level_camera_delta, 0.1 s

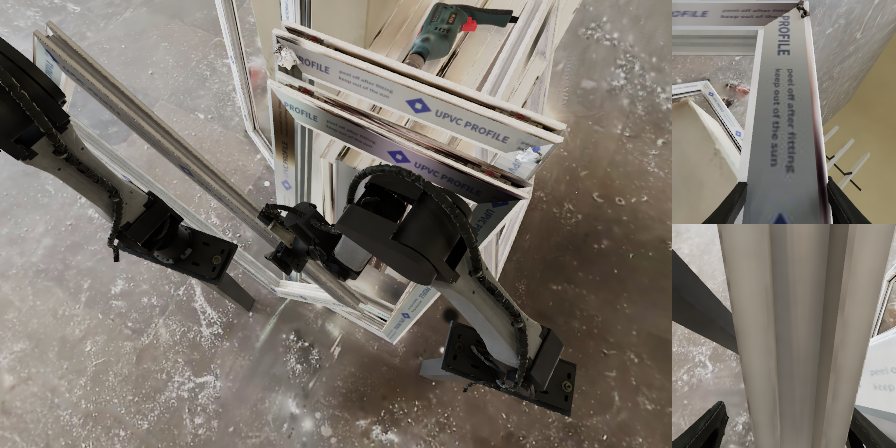R -125 799 274, -67 69 29, 48 9 87, 79. L -566 594 521, -18 63 76, -63 -66 40, 50. Camera 1285, 0 93 37, 100 0 0

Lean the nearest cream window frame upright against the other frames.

R471452517505501509501 L519490500503505501458
